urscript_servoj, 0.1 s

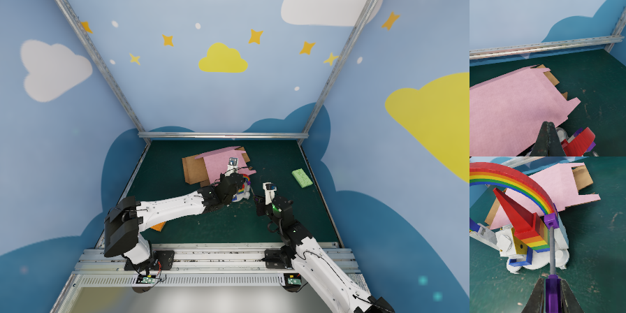R joints 26 39 14 -5 -5 20, 241 -177 118, 75 45 -48, 31 -89 -34, 14. L joints -62 102 74 0 -43 -23, 337 -71 214, 91 -23 -35, -24 -97 4, 0. Camera -52 -56 800, 63 -2 -78, -1 -100 2
servoj([0.4475, 0.6733, 0.2517, -0.0817, -0.0957, 0.3526]) # right
rq_move(215) # right
servoj([-1.0804, 1.7825, 1.2846, -0.0044, -0.7491, -0.3973]) # left
rq_move(255) # left

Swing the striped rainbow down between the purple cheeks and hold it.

servoj([0.4394, 0.7445, 0.2759, -0.0231, -0.1049, 0.3475]) # right
rq_move(255) # right
servoj([-1.0831, 1.8051, 1.2757, -0.0554, -0.7270, -0.4076]) # left
